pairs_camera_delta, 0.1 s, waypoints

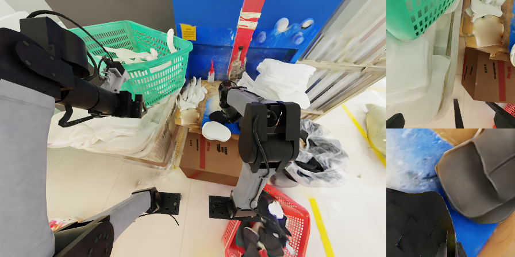R 240 -53 623, 52 30 80, 45 70 -56, 9. L -209 -63 365, 7 3 100, 100 3 -7, 92. Camera 583, -4 -51 -86

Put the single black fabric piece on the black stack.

R: position x=-5 y=-38 z=-45 rotation rx=+4.8 ry=-6.5 rz=-8.9 grip=-9
